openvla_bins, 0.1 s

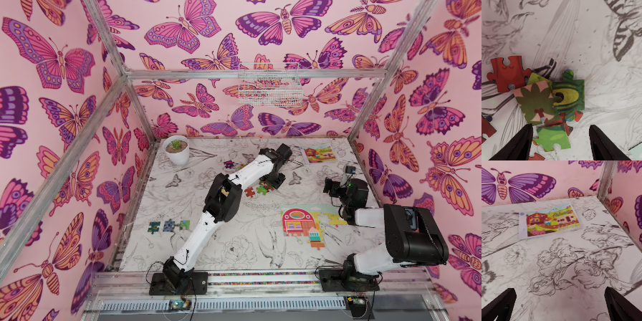R 435 92 940, 11 -43 89, 99 13 -7, 92. L 145 97 989, 12 40 91, 76 55 -34, 59. Camera 879, 0 -63 -77

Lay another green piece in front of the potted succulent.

128 128 128 128 128 128 255 128 129 130 128 128 128 164
